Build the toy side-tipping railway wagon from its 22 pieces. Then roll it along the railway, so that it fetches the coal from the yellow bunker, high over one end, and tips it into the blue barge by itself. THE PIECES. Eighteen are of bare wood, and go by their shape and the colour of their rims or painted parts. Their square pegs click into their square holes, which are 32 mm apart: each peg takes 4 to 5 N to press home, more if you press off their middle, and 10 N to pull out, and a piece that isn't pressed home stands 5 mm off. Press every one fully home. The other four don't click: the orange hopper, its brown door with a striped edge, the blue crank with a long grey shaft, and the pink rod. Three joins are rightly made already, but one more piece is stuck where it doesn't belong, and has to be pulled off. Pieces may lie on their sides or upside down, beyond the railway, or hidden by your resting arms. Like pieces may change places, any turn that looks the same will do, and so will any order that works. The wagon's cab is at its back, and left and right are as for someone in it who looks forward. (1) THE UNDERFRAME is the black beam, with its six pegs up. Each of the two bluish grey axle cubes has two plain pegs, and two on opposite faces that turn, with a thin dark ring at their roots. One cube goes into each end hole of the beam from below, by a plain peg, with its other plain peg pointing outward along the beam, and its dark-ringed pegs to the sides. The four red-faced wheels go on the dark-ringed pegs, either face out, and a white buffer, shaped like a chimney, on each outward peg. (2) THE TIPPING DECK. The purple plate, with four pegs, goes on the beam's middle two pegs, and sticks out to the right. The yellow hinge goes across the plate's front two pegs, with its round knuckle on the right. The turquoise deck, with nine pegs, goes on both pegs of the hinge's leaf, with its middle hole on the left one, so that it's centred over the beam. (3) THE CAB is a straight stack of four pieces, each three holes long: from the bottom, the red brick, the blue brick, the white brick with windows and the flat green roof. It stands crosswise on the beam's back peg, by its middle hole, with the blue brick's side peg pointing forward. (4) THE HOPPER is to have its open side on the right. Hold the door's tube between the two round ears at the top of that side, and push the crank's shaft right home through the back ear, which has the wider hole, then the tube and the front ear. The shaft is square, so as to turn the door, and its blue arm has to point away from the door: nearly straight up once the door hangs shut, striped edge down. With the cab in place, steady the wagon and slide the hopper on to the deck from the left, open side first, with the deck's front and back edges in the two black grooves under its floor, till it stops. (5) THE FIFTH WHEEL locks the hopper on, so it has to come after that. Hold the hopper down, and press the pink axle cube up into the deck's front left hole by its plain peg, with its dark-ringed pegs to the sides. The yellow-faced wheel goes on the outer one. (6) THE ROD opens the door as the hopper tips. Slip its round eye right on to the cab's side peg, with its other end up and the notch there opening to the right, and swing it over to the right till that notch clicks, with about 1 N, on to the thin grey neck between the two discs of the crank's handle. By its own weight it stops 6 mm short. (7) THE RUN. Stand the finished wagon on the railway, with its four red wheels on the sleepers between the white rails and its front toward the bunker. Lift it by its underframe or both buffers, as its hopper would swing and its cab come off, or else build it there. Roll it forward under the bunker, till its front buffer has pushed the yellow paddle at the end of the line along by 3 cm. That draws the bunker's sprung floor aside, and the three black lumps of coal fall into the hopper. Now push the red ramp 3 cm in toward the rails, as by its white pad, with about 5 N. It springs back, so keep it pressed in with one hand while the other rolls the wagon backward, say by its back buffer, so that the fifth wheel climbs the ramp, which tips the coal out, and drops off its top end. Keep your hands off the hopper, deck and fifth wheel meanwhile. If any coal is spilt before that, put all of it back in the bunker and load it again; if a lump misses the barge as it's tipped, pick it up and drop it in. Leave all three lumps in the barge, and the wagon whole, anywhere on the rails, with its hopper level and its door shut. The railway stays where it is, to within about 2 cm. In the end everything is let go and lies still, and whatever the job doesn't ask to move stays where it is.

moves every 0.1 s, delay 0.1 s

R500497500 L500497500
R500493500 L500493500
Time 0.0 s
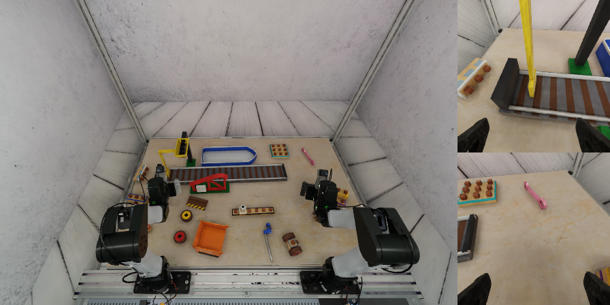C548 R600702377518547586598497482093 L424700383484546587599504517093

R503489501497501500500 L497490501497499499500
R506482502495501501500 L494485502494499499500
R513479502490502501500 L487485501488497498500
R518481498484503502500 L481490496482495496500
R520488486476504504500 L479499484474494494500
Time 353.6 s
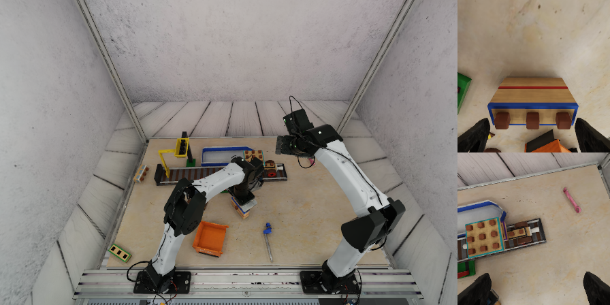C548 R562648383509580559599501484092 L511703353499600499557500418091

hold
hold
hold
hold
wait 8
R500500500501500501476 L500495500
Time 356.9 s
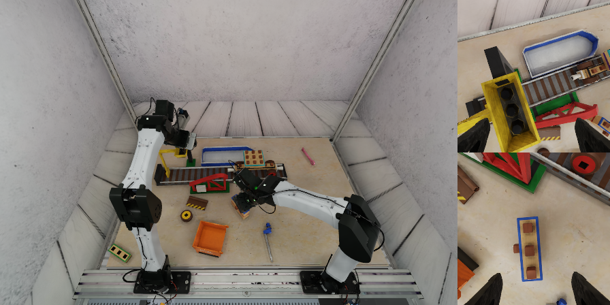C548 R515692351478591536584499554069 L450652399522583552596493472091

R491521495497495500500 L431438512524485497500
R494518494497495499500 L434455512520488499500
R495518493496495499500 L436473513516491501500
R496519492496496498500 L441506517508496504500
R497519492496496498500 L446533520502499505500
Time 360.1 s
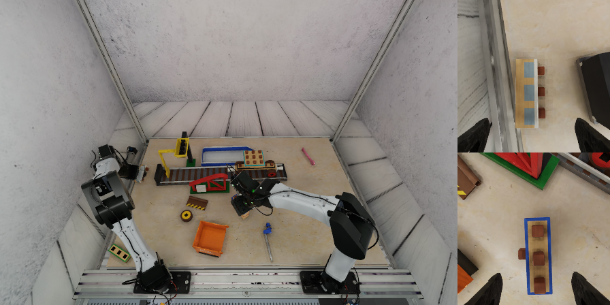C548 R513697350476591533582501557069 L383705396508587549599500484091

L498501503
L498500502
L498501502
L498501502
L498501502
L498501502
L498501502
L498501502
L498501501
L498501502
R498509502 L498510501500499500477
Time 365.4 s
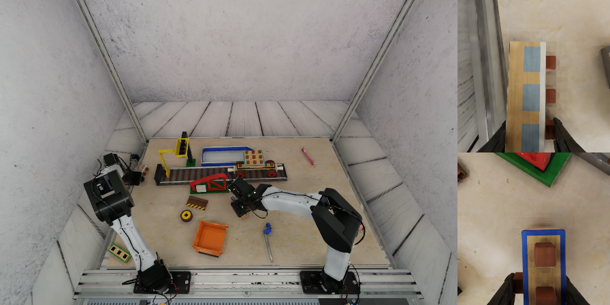C548 R510709352476592532581501558043 L382718396507587549599500486042

R501499502
R501499502
R501499502
R501499502
R501496502 L500496500
R501493502 L500492500
R501484502 L500484500
R501476501 L500475501
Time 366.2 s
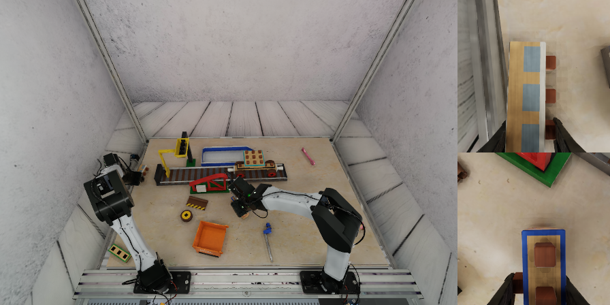C548 R510709352476592532581501559043 L382718396507587549599500486042

R501461504501502501490 L505460505502502500490
R500447508503503503490 L509446510505503501490
R504428513506504506490 L519430517509504501490
R510414516508506508490 L531415524513507502490
R517407521509508509490 L542404528516509501490
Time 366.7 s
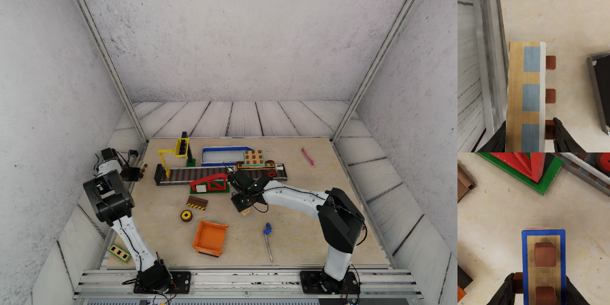C548 R511698354477592532582501557042 L384709398507587549599500485042

R521407524509510509490 L549400527518510500490
R526417532507512506490 L553402520518510498490
R530427538505514504490 L555406514517510497490
R536437546503517502490 L556407507516510497490
R540450552500518500490 L557406503516511497490
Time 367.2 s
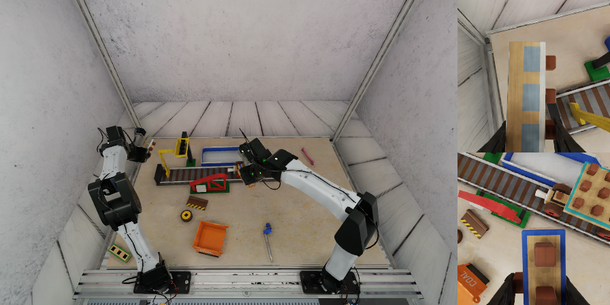C548 R518666369472585545589505546042 L401678408512577563597505475042

R548464550498519498490 L559406496517511496490
R554469545497520498490 L560406491517512496490
R556481537496519498490 L561408483516512495490
R555489534496518498490 L561409479516512495490
R547515530493516496490 L563427473512514494490
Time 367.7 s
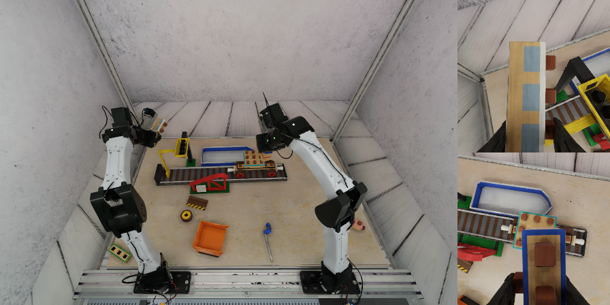C548 R537652392483584551597505523042 L422649409523565572593507464042

R540534528490514495490 L564445469508515493490
R527547522490511496490 L567477465500518492490
R519548518492509496490 L568502463494520491490
R510540511497506498490 L568525458488522490490
R504533511502504500490 L568536454485523490490
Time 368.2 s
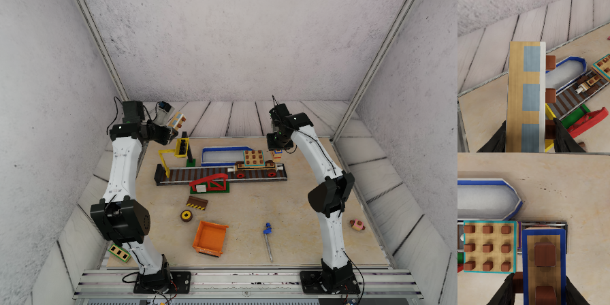C548 R551669402496592539600501508042 L446640399542561567585500447042

R501527510506503501490 L566537448484524490490
R499511510510503502490 L564532443486524490490
R497489513514503504490 L561526437487524489490
R497479515515503504490 L558523433487524489490
R498480512512503503490 L554520429486524488490
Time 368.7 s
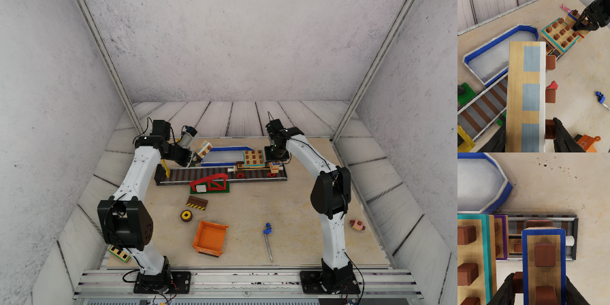C548 R552688401498594534600500508042 L469661380562570534567474431042

R499478508509503502490 L551521426485523488490
R500477505508503502490 L545520421483522487490
R501477504507503501490 L541518418482522487490
R501477503507503501490 L534512420483520487490
R501477503507503501490 L529509423484518488490
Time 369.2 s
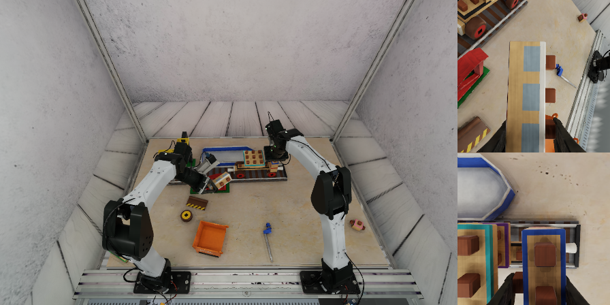C548 R551688403497593537600501508042 L487676352573568497545449427042

R501477503507503501490 L521501438487514489490
R501477503507503501490 L515495452491510490490
R501477502506503501490 L509490471495506491490
R502477502506503501490 L506488481498504492490
R502478502506503501490 L505486488500503493490
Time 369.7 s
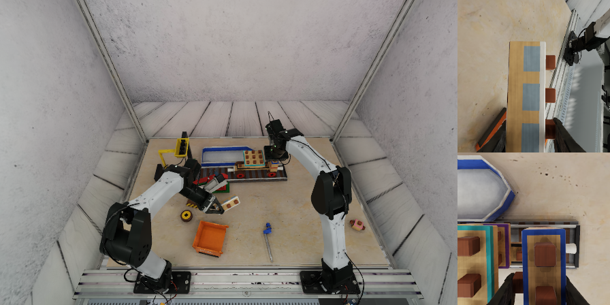C548 R551688403497593537600501507042 L492681335575562478533436431042

R502480502506502501490 L504487489500503493490
R501481502505502501490 L504487489500503494490
R501481502505502501490 L504488489500503494490
R501482502505502501490 L504488490500503494490
R501482502505502501490 L504488490500503494490
R501482502505502501490 L504488490500503494490
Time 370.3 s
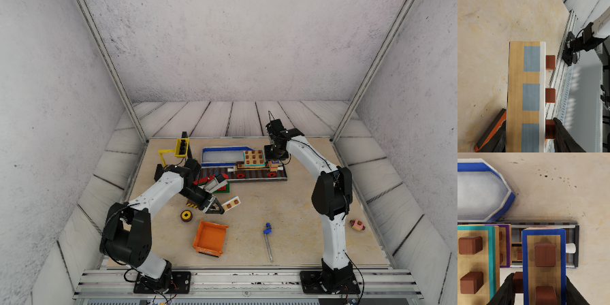C548 R551687403496592538600501507042 L493681334576562478532436431042

R501482502505502501490 L504488490500503494490
R501482502505502501490 L504488490500502495490
R501484502505501500490 L503489491500502495490
R501488502504501500490 L502490491500502496490
R501495501 L502491492500502496490
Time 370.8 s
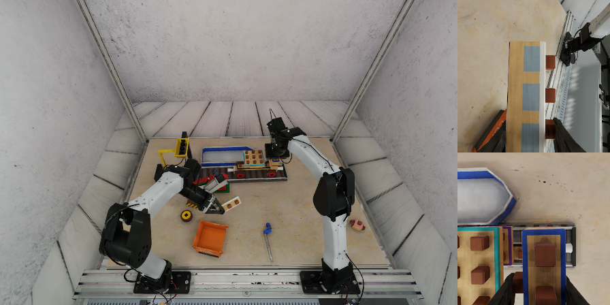C548 R551683404496591542600502506042 L493680334576560477530435430042

R501501501 L502492492500502497490
R500504500 L502492493500501497490
R500504500 L502492493500501497490
R500504500 L502492493500501497490
R500503500 L502492493500501497490
R500503500 L502492493500501497490
R500503500 L502493493499501497490
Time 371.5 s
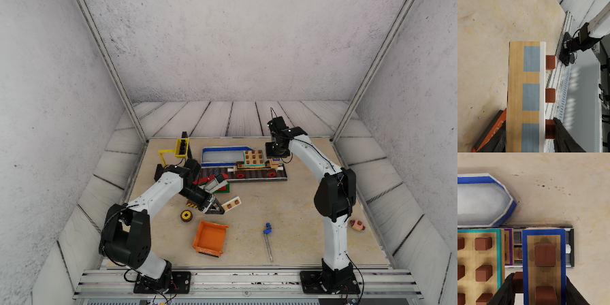C548 R552682404496590543600502505042 L493679333577560477529435429042

R500503500 L501496495
R500503500 L501499497
R500503500 L500501498
R500503500
R500503500
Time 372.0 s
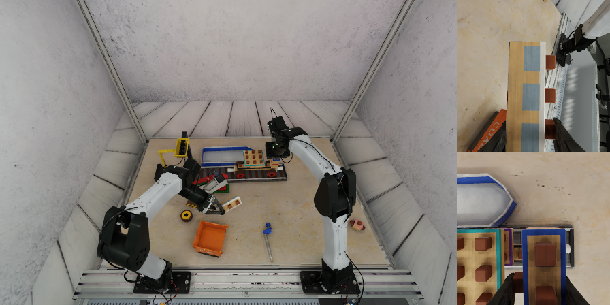C548 R552682404496590543600502505042 L494678332578558477528434430042

R501507500
R501510501
R501510500
R500508501499500500490
R499506502
R499505502
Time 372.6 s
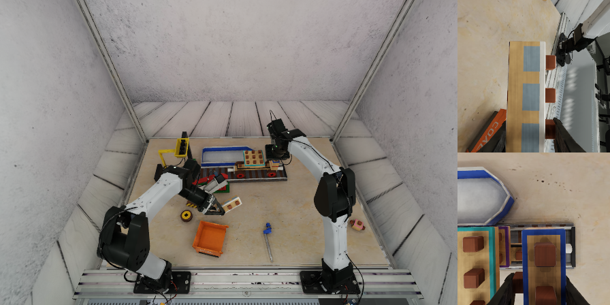C548 R552685404497591542600501505043 L494678332578558476527434430042

R499507502
R500509501
R499507501
R499506501
R499504501
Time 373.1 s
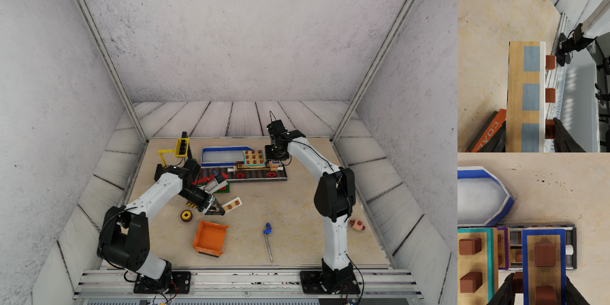C548 R552686404497591542600501505043 L494678332578558476527434430042

R499504501
R499504500
R499505500
R500505500
R500504500
R500504500
R499504500
R499504500
R500504500
R500504500
R499504500
R499504500
R499504500
R500504500
R500504500
R499504500
R499504500
R500504500
R500504500
R500504500
R499504500
R499504500
R498506500
R498508500499500499490
R498510500
R499512500
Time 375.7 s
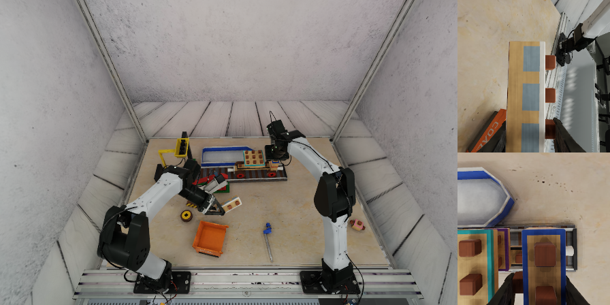C548 R552687404497590543600501505043 L494678332578558476527434430042

R500511500
R500508501
R499506501
R499505501
R499505501
